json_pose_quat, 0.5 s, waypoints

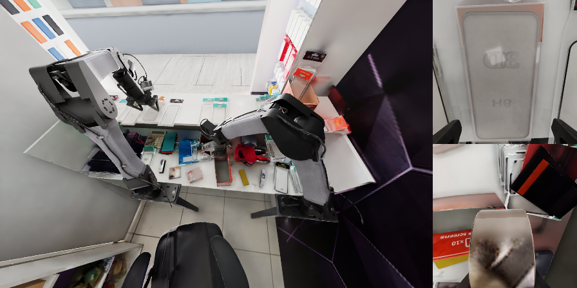R 254 54 206, 24 8 -97, 95 17 25, 46. L 377 431 385, 11 -3 -99, -3 -100 3, 91. Camera -82 5 803, 53 10 -84, 11 -99 -5
{"right": {"position": [0.254, 0.054, 0.206], "rotation": [0.064, 0.636, 0.761, 0.109], "gripper": 0.046}, "left": {"position": [0.377, 0.431, 0.385], "rotation": [0.016, 0.998, -0.016, 0.058], "gripper": 0.091}}

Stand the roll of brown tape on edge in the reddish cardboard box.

{"right": {"rotation": [0.064, 0.636, 0.762, 0.109], "gripper": 0.002}, "left": {"position": [0.382, 0.435, 0.384], "rotation": [0.003, 0.998, -0.017, 0.054], "gripper": 0.092}}
